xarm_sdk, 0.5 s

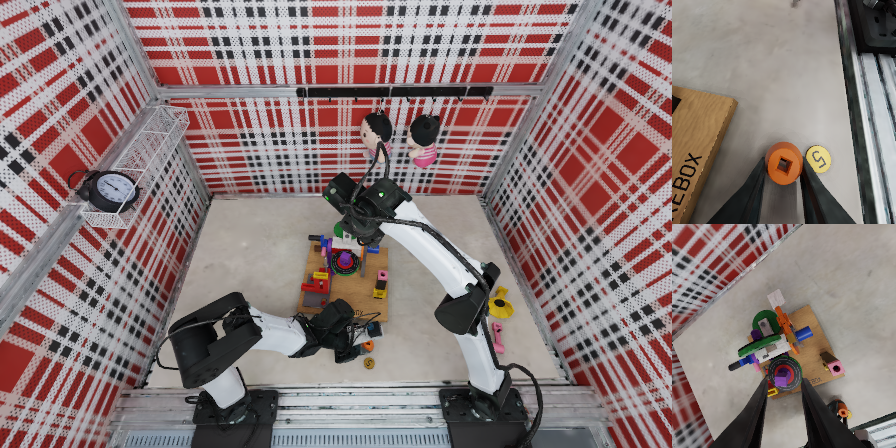R 355 -18 276, 50 -7 -86, -51 -83 -23, 36. L 144 -23 30, 6 -70 -71, -100 -8 -1, 36. Camera -126 56 880, 64 0 -77, -1 -100 0
right.set_servo_cartesian([355.4, -18.1, 275.6, -165.0, -26.8, -38.8])
right.set_gripper_position(330)
left.set_servo_cartesian([143.6, -23.3, 29.8, -179.5, -45.0, -85.6])
left.set_gripper_position(325)

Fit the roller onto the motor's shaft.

right.set_servo_cartesian([331.9, -35.4, 274.0, -168.7, -27.2, -36.6])
right.set_gripper_position(333)
left.set_servo_cartesian([143.2, -23.1, 51.5, -179.6, -44.9, -85.5])
left.set_gripper_position(0)
